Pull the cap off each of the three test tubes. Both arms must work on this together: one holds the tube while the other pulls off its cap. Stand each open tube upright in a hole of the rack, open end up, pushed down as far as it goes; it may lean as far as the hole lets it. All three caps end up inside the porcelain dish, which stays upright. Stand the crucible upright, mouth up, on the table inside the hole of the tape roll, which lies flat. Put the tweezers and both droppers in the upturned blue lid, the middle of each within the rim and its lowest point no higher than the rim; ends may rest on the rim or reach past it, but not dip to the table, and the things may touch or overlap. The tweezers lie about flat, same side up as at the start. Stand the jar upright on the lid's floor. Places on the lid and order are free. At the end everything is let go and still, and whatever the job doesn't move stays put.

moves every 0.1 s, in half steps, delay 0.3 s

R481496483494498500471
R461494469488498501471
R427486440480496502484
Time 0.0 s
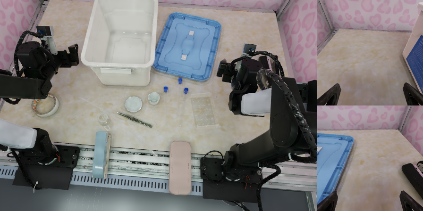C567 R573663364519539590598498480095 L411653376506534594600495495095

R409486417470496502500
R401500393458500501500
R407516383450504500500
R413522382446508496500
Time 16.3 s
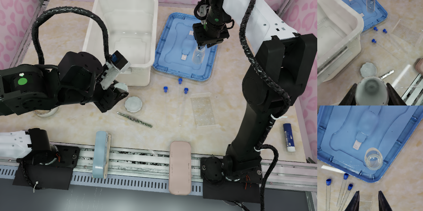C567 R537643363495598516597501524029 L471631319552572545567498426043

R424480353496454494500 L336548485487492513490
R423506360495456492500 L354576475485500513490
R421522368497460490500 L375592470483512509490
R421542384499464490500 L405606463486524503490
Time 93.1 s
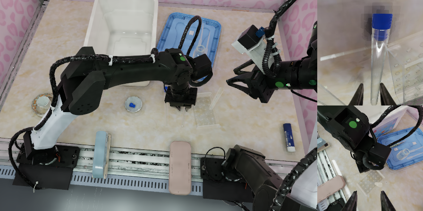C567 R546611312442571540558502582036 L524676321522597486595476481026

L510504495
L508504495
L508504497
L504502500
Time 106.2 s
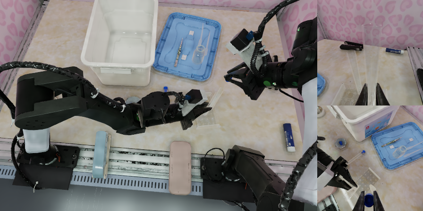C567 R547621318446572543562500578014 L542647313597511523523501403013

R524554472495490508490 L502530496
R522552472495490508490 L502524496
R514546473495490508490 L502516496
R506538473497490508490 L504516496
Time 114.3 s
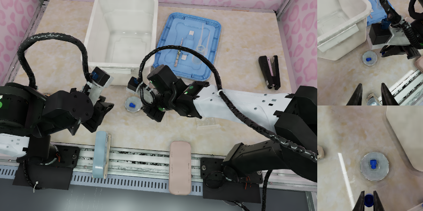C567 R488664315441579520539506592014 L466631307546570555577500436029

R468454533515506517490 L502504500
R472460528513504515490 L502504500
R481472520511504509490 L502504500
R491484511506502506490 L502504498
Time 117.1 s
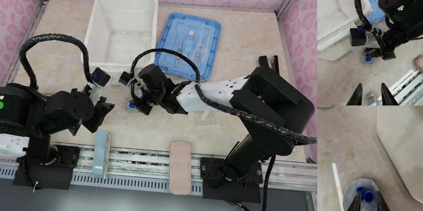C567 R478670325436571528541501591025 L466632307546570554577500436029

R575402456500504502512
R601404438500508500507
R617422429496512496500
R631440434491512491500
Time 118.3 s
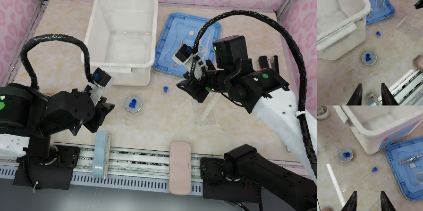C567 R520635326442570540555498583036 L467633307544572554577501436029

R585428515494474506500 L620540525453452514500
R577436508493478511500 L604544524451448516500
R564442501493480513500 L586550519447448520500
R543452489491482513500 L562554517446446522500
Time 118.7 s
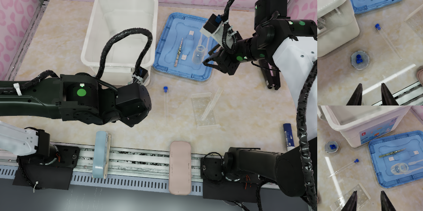C567 R539627340443574535551498586036 L486643312523586545586503449029

R529456484491484513500 L543554515442446523500
R512466477491488513500 L519550509443450520500
R502472476489490513500 L502546504445452518500
R490482471487492513500 L490536495451460518500
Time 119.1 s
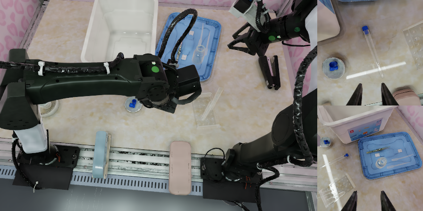C567 R555619348441573535547496588036 L505653319508596527596500471029

R484484473489494511500 L489528491457464515500
R480488471489496511500 L487518487465474515500
R482488473489498511500 L485510485473478514500
R482488475489498511500 L481502483479486514500
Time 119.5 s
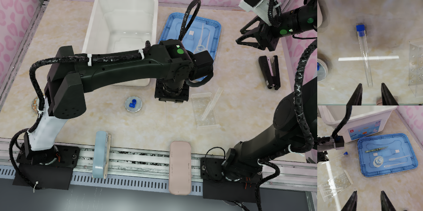C567 R558616349439573533544496590036 L511662324501600506600499492029

R482488475489498511500 L477498482485490511500
R484490477491500511500 L475496484489492511500
R489494483491500509500 L475496486491492511500
R491498487494500504500 L475496488491492511500
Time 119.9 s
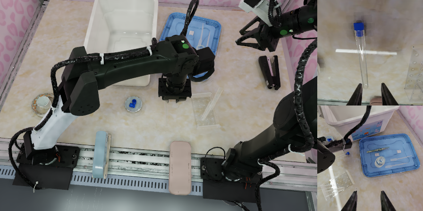C567 R558615348438572531543498590036 L512664324499600497600501500029

R495498492 L475496488491494513500
L477496490493494511500
L483496493495496508500
L490500495496498504500
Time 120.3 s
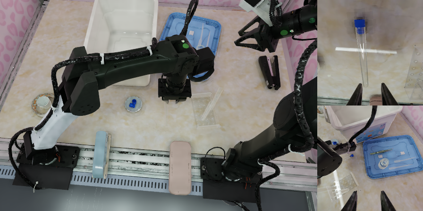C567 R556614346436571529543502590036 L512664323499600495600501501029

L496500498
hold
hold
hold
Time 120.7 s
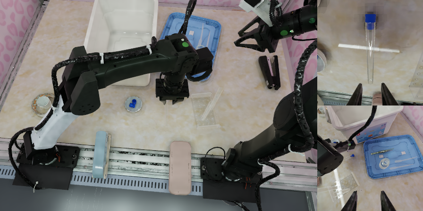C567 R556614346435571529543502590036 L509664322495600492600505503029

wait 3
L500522500
L498540498
L496552496
L498546496
L504534500504502496500
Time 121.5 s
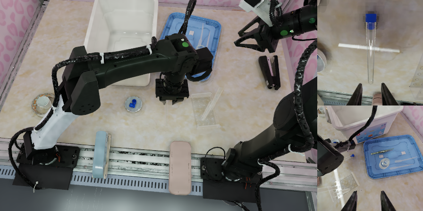C567 R556614346435571529543502590036 L509665322494599491600506503029

L506526500504502494500
L504522498504502496500
L502516498
L502512498
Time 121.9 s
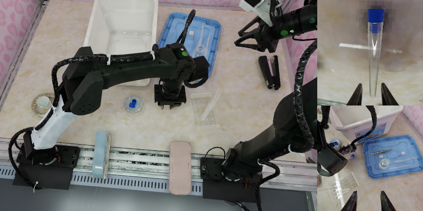C567 R556614346436571529543502590036 L508672321493599490600508503029

L502514498
L500516496
L500516496
L498510494
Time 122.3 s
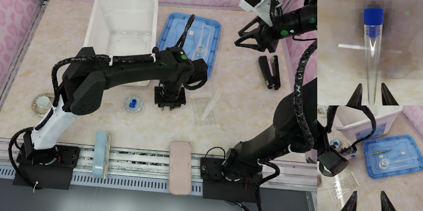C567 R556614345436571529543502590036 L508675321494599491600507503029

L498506496
L498504496
L498502496
L498502496
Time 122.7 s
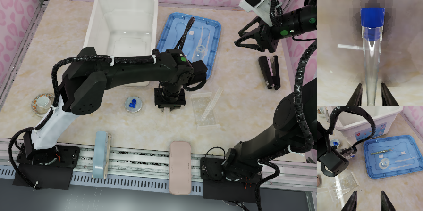C567 R556614345436571529543502590036 L508677321494599491600506503029

L498502494
L498502496
L498502496
L498502496
L498502498
L498502498
hold
L498502498
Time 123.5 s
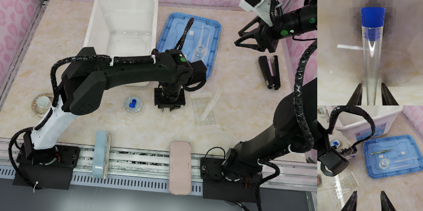C567 R556614345436571529543502590036 L508677321495599491600506503029

L498502498500500500471
L498502498500500500471
L494500496500500502488
L492500497500500502488
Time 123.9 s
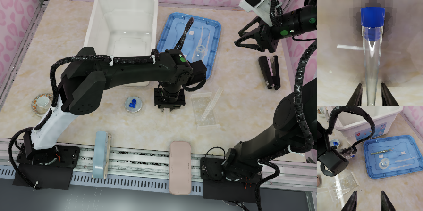C567 R556614345436571529543502590036 L508677321495600491600505503021

L492500499500500502488
L492500499
L492500497
L494500496
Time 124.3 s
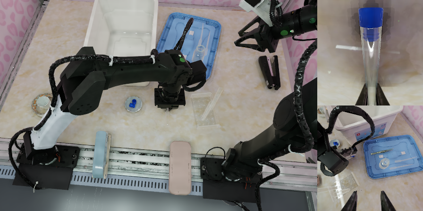C567 R556614345436571529543502590036 L509678322496600492600504503013

L492500499
L494480498
L496460498
L500428498
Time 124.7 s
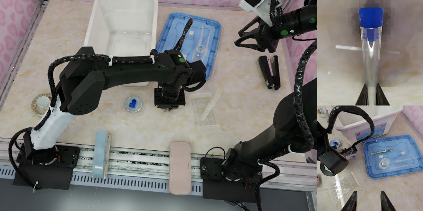C567 R556614345436571529543502590036 L508678322497600492600504503013

L512398503
L527384510511506489490
L527388508521514484490
L525412506530522480490
L531418510538528471490
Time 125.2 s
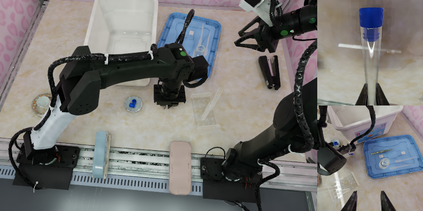C567 R556614345436571529543502590036 L508669322495600491600505503013

L541424517545532464490
L554432528549532458490
L563438533551534456490
L569440537553534454490
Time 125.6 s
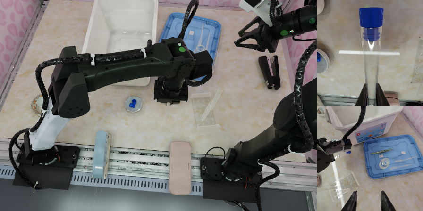C567 R556614345436571529543502590036 L509660321499600502600501494013

L575432538554534452490
L581426538554536448490
L583418538556536445490
L585414537556536445490
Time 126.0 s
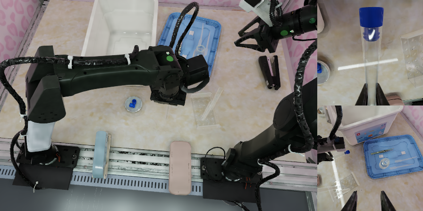C567 R556614345436571529543502590036 L511657322511597519597493478013

L587408537556534445490
L591402537558536443490
L591398535558536441490
L589392533558536441490
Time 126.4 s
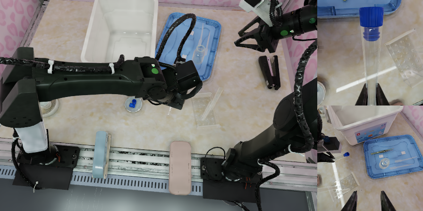C567 R556614345436571529543502590036 L514655324529589534590486459013

L591384533557536439490
L593376531559536437490
L589370531559536435490
L587364529559536435490
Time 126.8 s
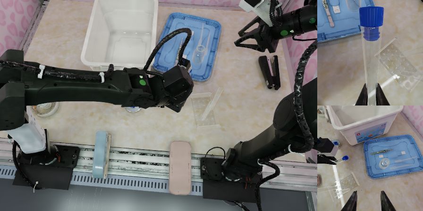C567 R556614345436571529543502590036 L519654326547577543579484441013

L586358525559536433490
L584350525559536431490
L580350524559538431490
L576356522557538433490
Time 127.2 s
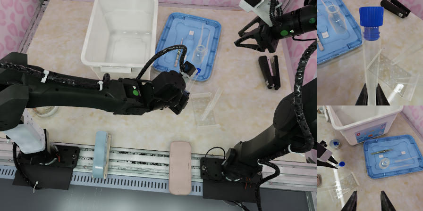C567 R556614345436571529543502590036 L526652327565561546565487425013

L570380517555536437490
L561404511552534444490
L549430506542526451490
L538440503535520455490
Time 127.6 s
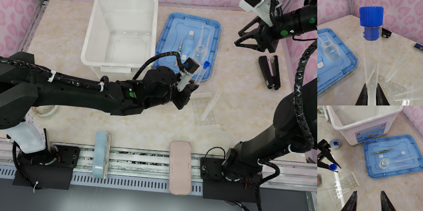C567 R556614345436571529543502590036 L533643331582538544550492414013

R484504479 L532446501527514460490
R469506458 L526450502523510462490
R451504438 L522450504519508466490
R441498432 L521450506517506467490
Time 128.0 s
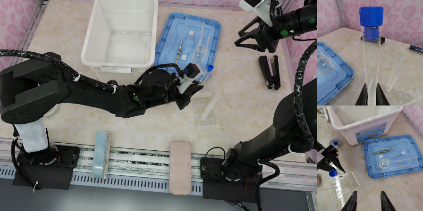C567 R556614345436571529543502590036 L537647331589526538540498408013

R439500435 L521438506518504469490
R441508442 L521430506518504469490
R450520472 L519426507516504471490
R456530497 L519426507516504471490
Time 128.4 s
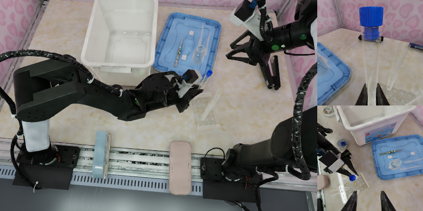C567 R548616334435571528542503591036 L537652331590523537538499407013

R468532523 L516430505514504473490
R476528532 L516432505514504473490
R488512531504504500500 L516436505512502475490
R494502525506504500500 L514442505512502477490
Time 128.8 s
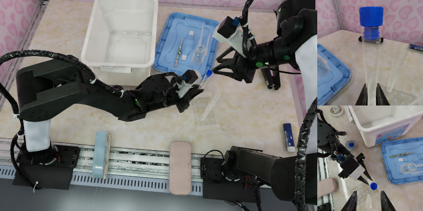C567 R539619326435571526541504591036 L538651331591520537538499407013

R500498520506502500500 L512448505509500481490
R499498514 L510454505507500483490
R499500512 L508464505505500488490
R499500510 L504478504504500494490
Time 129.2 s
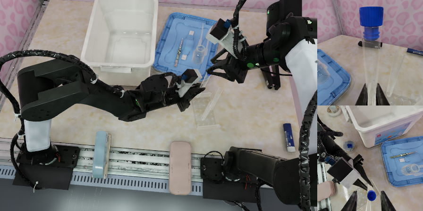C567 R537622328436572527543504590036 L539648331592515536536500407013

R499500510 L500492502
R498500506
R498500504
hold
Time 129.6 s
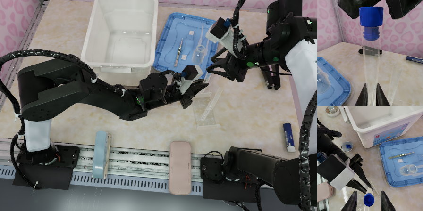C567 R537622329436571528543503590036 L540642332593508536536501407013

hold
hold
hold
R502498498
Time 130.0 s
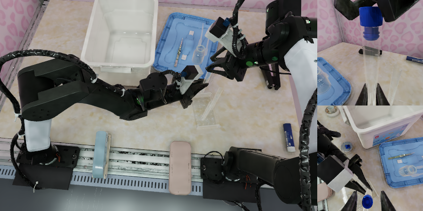C567 R537622329436571528543502590036 L540642332593507536536501407013

R502498494
R502498494
R502498496
R502498496500500500464
R502498496500500500464
R502498496500500500484
R502498496502500500488
R502498496502500500488
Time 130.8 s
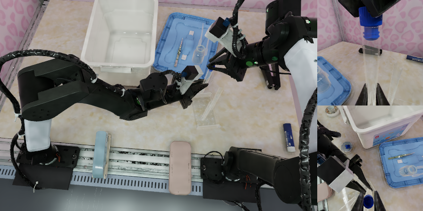C567 R537622329436571528543503590015 L540643332593508536536501407013

R500498496502500500488
R500490496 L498502498498500504490
R500480498 L498506498495500508490
R500472498 L496512498493498515490
R500462498 L494516498491498519490
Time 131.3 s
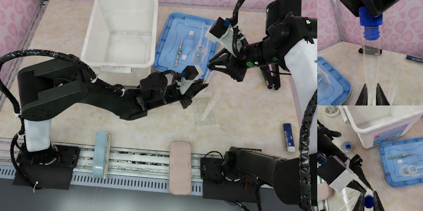C567 R537622329436571528543502590014 L540643332593508536536501407013

R498462500 L492526499490498521490
R498470500 L490542499488498525490
R498474500 L490554499488498527490
R498474500 L488562499488498529490
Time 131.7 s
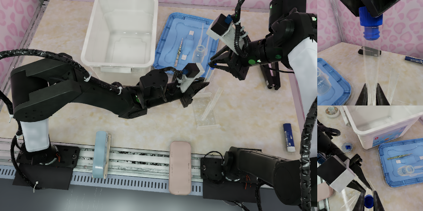C567 R537618329436571529543501590014 L540639331593510535535501406013

R496470500 L486566499486496529490
R494468500 L484570499486496531490
R494472500 L484576499486496531490
R494476500500498506490 L484580499486496529490
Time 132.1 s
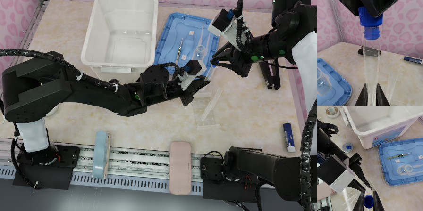C567 R537616329437573529543502590014 L540637331593512535535501406013

R494480500500496506490 L484584499486496529490
R492482503502496506490 L484586499488496529490
R492480503502496506490 L484584501488496527490
R492478503504498506490 L486580501488496527490
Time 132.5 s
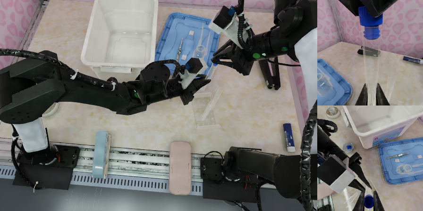C567 R538614329438573528544503590014 L540635331593514534534501406013

R492478503504498506490 L486578499488496525490
R492484501504498506490 L488570499490496523490
R496502498 L494532498497498508490
R500510498 L502496500
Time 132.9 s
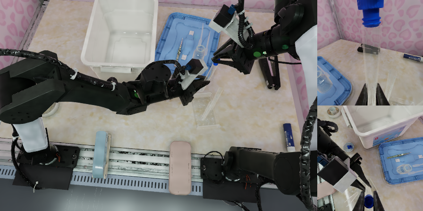C567 R538613329437573528543502590014 L539640331592520534535501406013

R500512498 L508474501503500490490
R502512498 L508472501503500488490
R502510500 L508472501503502488490
R502506502 L508474499503502490490
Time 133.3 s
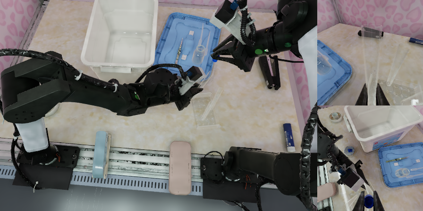C567 R537611329435571529542502591014 L537650331588532535537501407013

L506480500503502492490
R502504502 L504488498
R502502502 L502492498
hold
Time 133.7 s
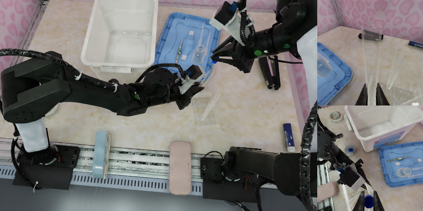C567 R537612329435571528542503591014 L537648331589529536537501407013

hold
L500502498
hold
hold
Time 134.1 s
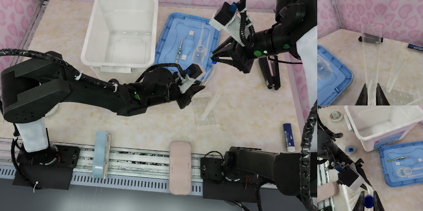C567 R537612329435571528542503591014 L538646331590526536537501407013

hold
hold
R520520502 L504500502504500494490
R537538505 L508496503507500483490
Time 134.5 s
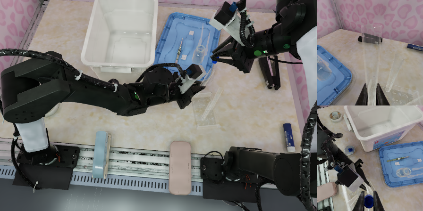C567 R537612329435571528542502591014 L538646331590526535536501407013

R553560508 L512494505510500475490
R557566508 L516496505512500473490
R555568510504492504490 L514496503510500475490
R553568512504488506490 L512490503510500477490
